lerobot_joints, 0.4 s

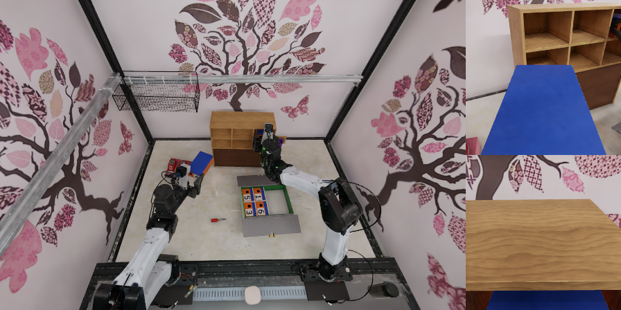R joints 31 110 76 28 33 3, 527 -93 265, 100 -4 -8, -4 -100 0, 64. L joints -5 54 23 25 20 1, 328 217 238, 90 -43 -9, -43 -90 0, 64. Camera -112 77 890, 64 -2 -77, -2 -100 1
{"right_j1.pos": 31.2, "right_j2.pos": 109.6, "right_j3.pos": 76.2, "right_j4.pos": 28.2, "right_j5.pos": 33.4, "right_j6.pos": 3.2, "right_grip.pos": 68, "left_j1.pos": -5.3, "left_j2.pos": 53.5, "left_j3.pos": 22.8, "left_j4.pos": 25.5, "left_j5.pos": 20.2, "left_j6.pos": 1.3, "left_grip.pos": 68}

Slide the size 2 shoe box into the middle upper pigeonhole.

{"right_j1.pos": 34.9, "right_j2.pos": 101.5, "right_j3.pos": 66.8, "right_j4.pos": 29.2, "right_j5.pos": 38.2, "right_j6.pos": 4.3, "right_grip.pos": 63, "left_j1.pos": -5.3, "left_j2.pos": 53.5, "left_j3.pos": 22.8, "left_j4.pos": 25.5, "left_j5.pos": 20.2, "left_j6.pos": 1.3, "left_grip.pos": 64}
